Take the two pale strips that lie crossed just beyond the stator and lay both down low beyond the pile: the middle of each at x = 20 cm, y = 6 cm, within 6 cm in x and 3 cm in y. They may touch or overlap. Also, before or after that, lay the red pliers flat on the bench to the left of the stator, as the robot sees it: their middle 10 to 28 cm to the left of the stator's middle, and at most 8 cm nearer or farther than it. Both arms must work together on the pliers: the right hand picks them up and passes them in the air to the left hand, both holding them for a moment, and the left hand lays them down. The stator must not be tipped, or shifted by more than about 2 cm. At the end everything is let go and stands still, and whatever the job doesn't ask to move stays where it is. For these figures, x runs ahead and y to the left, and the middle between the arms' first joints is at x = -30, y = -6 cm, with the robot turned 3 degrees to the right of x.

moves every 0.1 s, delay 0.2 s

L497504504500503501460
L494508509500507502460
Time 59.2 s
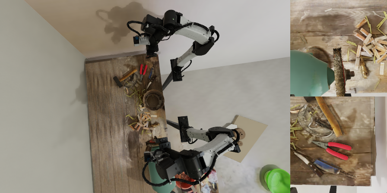C582 R501667349458590495488500599094 L515665199454589496493501600094

L488516517500513503460
L484518524500518506477
L479518532501523510486
L476516535502526513500
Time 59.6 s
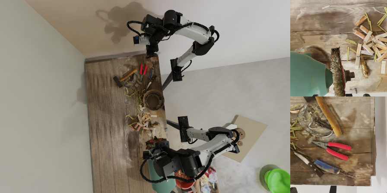C582 R501667349458590495488500599094 L514672201457590499500501600034

L480507528502521512500
L478506529502522513500
L476508531502524513500
L481507528503520511500
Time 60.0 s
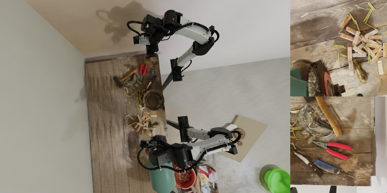C582 R501667349458590495488500599094 L509679208453588508519501598032

L480509530503522511500
L478511532503524512500
L482510529503521510500
L480513531503522509500
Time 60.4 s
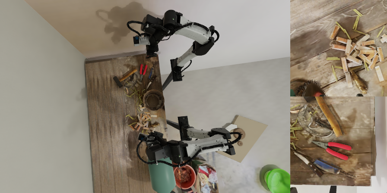C582 R501667349458590495488500599094 L504685215450585518537502593032

L476515533504524510500
L481514529504520508500
L481517532504522508500
L479516534504524510500
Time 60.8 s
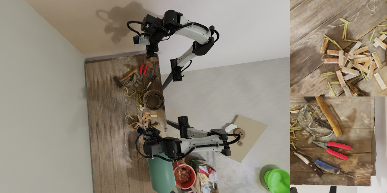C582 R501667349458590495488500599094 L499691222451582528553503584032

L482512530504521509500
L482516532504523508500
L481517534504525509500
L484513531504521508500
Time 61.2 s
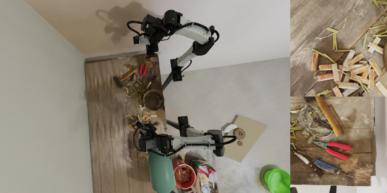C582 R501667349458590495488500599094 L494697228452580537567506574032

L485518533504523507500
L485518534505525509500
L487513530505521508500
L490516530505522508500
